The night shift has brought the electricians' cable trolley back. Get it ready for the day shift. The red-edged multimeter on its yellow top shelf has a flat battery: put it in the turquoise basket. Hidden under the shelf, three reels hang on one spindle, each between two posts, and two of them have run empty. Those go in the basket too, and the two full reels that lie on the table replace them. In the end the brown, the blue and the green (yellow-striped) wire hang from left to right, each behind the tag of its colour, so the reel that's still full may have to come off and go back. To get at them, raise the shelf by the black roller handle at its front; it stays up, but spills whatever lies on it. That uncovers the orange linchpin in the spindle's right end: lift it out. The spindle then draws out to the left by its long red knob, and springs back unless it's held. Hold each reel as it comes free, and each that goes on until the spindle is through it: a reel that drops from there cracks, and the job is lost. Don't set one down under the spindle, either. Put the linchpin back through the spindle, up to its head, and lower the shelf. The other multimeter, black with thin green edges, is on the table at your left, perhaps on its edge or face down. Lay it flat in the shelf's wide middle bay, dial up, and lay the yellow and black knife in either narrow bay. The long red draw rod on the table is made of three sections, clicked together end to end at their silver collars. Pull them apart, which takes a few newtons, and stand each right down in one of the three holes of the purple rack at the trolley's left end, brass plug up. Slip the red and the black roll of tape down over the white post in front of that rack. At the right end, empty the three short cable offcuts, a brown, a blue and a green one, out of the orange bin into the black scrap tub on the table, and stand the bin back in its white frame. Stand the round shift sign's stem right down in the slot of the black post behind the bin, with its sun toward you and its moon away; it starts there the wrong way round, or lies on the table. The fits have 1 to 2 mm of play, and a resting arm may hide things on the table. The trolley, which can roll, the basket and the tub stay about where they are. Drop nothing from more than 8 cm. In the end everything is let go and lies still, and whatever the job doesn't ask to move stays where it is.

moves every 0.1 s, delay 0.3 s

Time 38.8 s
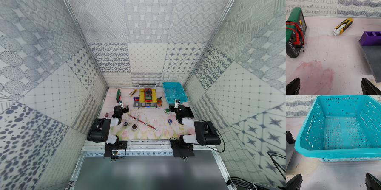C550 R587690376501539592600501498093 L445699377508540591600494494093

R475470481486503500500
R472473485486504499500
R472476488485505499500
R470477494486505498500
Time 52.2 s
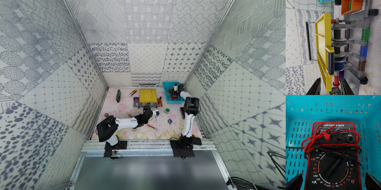C550 R606708434497576565600500505092 L512680363519534592500594465031

R502499478495501501500 L510491510503503497500
R502507478494501501500 L508492509502502498500
R503510479493501501500 L506495508
R503508482494501501500 L505494507
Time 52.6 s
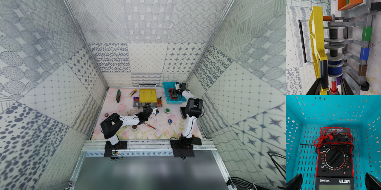C550 R606697429497574567600499505092 L513683369519535592500593464031

R503505485495501501500 L505494506
R502507486496500501500 L504494504
R502510488496500501500 L505495506
R502514490495500501500 L505496508
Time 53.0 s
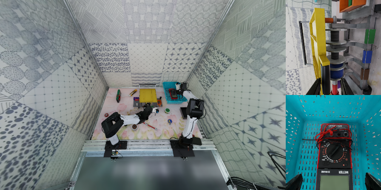C550 R606695426497575566600499505092 L513683371519535592499593464031

R502514492495501501500 L505496510
R502514492495501501500 L505495508
R502513493496501500500 L505493505502501498500
R502511495497501500500 L504492503502501498500
